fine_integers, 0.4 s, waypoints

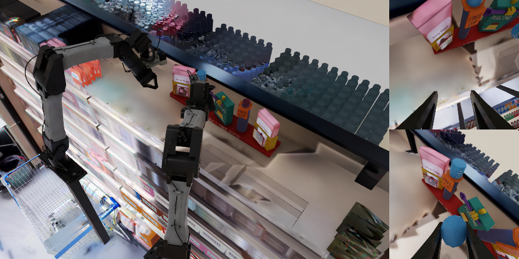R 508 16 177, 71 46 -54, 66 -69 29, 39. L 440 225 200, 41 -19 -89, -34 -94 4, 59. Camera -190 -532 1023, 50 42 -75, 64 -77 0
50849,1587,17658,-23864,-11818,-14515,3912,43999,22497,20042,29006,-4955,6814,5883

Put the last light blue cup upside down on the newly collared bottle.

54054,-3305,23873,-24544,-13104,-16142,3408,43999,22499,20042,29033,-4975,6793,5916
